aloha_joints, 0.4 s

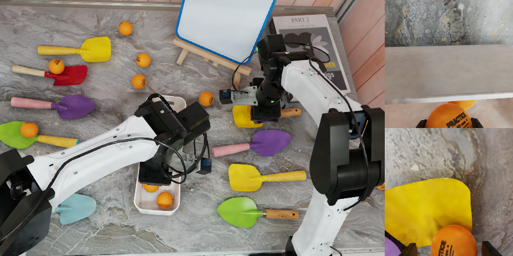R joints 6 116 84 -54 1 -80, 391 -262 34, 7 0 -100, 100 -6 7, 56. L joints -55 114 94 -72 -1 41, 215 7 81, -2 5 -100, -100 9 3, 39. Camera -4 0 856, 38 -10 -92, -4 -100 9
[-0.954, 1.997, 1.637, -1.264, -0.018, 0.708, 0.41, 0.107, 2.016, 1.472, -0.948, 0.014, -1.403, 0.60]

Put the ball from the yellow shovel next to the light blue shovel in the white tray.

[-0.961, 2.006, 1.585, -1.166, -0.008, 0.706, 0.53, 0.101, 2.033, 1.464, -0.902, 0.006, -1.409, 0.48]
